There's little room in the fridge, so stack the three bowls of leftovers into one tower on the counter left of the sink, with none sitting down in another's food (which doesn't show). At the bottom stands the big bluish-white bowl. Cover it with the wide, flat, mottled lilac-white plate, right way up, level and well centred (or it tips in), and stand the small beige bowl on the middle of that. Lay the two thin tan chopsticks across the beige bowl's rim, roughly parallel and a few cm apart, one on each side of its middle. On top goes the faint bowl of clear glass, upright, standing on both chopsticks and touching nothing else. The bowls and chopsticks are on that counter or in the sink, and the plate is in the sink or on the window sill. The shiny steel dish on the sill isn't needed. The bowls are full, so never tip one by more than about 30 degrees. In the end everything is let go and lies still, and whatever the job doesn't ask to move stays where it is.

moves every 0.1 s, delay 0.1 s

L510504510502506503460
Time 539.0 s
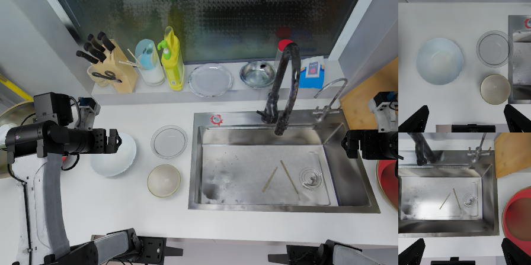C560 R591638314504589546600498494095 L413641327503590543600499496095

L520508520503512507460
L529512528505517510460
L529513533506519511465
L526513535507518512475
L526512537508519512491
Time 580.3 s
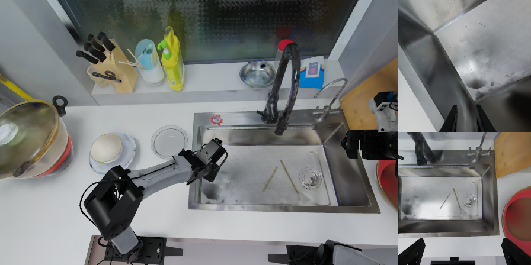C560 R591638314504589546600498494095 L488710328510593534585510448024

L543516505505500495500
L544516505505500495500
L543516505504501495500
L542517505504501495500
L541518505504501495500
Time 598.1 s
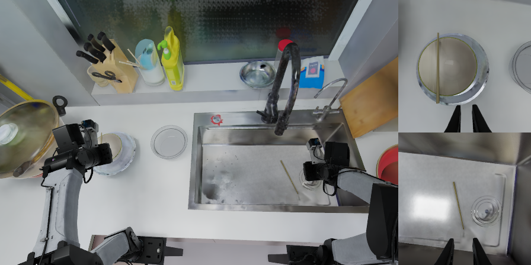C560 R585721327497591542600500507024 L398672333491585552599501516016

R494538519506495500500 L500502495
R494538518506494500500 L500501496
R494538517506494500500 L500500497
R493539517506493500500
R494536518506493500500
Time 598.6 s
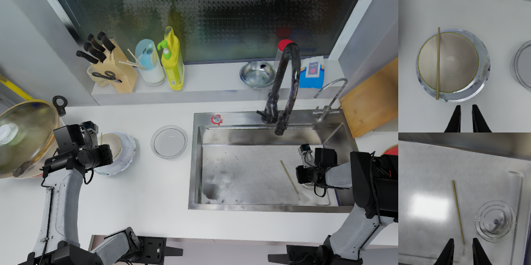C560 R584739330495591542599500511024 L398673331490586550598500518016

R495522519507494500500
R496516520508494500500
R496515518507494500500
R495519514505494501500
R494519509503494501500
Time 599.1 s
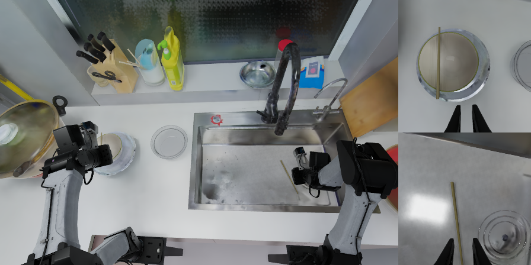C560 R583750334493589545599500515024 L398672331490586550598500519016

R494515507503494501500
R495512507503494501500
R495510506503494501500
R496510504502494501500
R496511503501494501500
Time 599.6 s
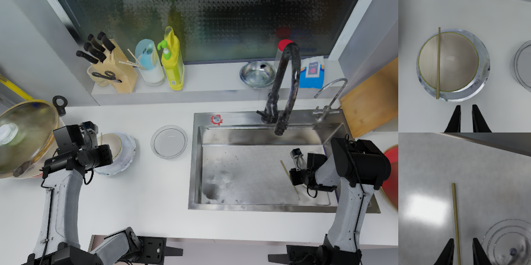C560 R582756336491588546598499520024 L398672331490586550598500519016

R496512502501494501500
R496510501501495501500
R496507500501496501500
R497504500501497502500
R497503500501497502500
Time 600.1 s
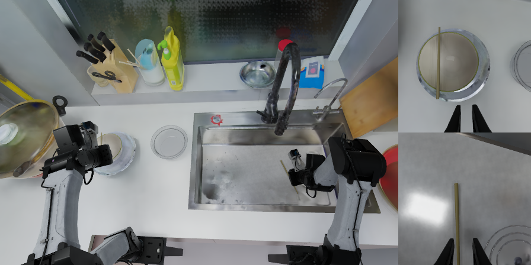C560 R581758336489588546597499524024 L398672331490586550598500519016

R497504499
R498504499
R499504499
hold
hold
